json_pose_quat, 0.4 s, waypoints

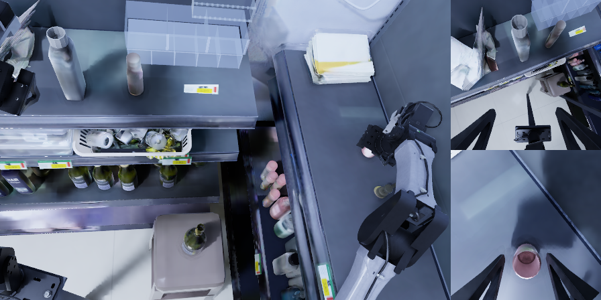R 604 -454 36, 47 -13 -87, -28 -96 0, 68. L 271 351 317, 47 -1 -88, -1 -100 0, 92. Camera 4 0 828, 48 -4 -88, 25 -95 18
{"right": {"position": [0.604, -0.454, 0.036], "rotation": [0.034, 0.957, -0.136, 0.252], "gripper": 0.068}, "left": {"position": [0.271, 0.351, 0.317], "rotation": [0.004, 0.970, -0.006, 0.241], "gripper": 0.092}}

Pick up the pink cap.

{"right": {"rotation": [0.037, 0.957, -0.135, 0.255], "gripper": 0.008}}
